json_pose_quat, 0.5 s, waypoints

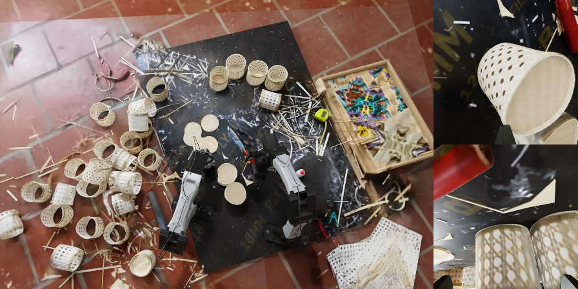R 244 25 89, -30 47 -83, -90 -44 8, 89. L 168 172 124, 26 -36 -89, 29 -85 43, 0. Camera -30 97 1423, 25 8 -96, 29 -96 0
{"right": {"position": [0.244, 0.025, 0.089], "rotation": [0.123, -0.804, 0.516, 0.268], "gripper": 0.089}, "left": {"position": [0.168, 0.172, 0.124], "rotation": [0.207, 0.958, 0.172, 0.099], "gripper": 0.000}}

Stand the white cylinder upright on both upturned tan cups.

{"right": {"position": [0.254, 0.023, 0.107], "rotation": [0.147, -0.809, 0.509, 0.254], "gripper": 0.090}, "left": {"position": [0.166, 0.191, 0.116], "rotation": [0.157, 0.964, 0.190, 0.103]}}
